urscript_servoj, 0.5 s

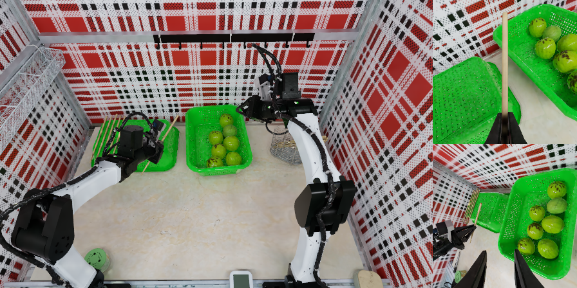R joints 5 110 117 -48 -38 18, 492 -156 333, 54 67 -51, 31 -72 -62, 30. L joints -17 97 66 -1 3 15, 474 147 188, 79 -30 -53, -46 -87 -19, 6. Camera -125 -70 903, 64 0 -77, -1 -100 -1
servoj([0.0954, 1.9250, 2.0454, -0.8337, -0.6602, 0.3192]) # right
rq_move(174) # right
servoj([-0.3053, 1.6883, 1.1605, -0.0230, 0.0503, 0.2553]) # left
rq_move(239) # left

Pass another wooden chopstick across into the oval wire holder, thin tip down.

servoj([0.2729, 1.9946, 2.1756, -0.8691, -0.7370, 0.6124]) # right
servoj([-0.5108, 1.5342, 1.0194, 0.2776, 0.0369, 0.4191]) # left
rq_move(255) # left
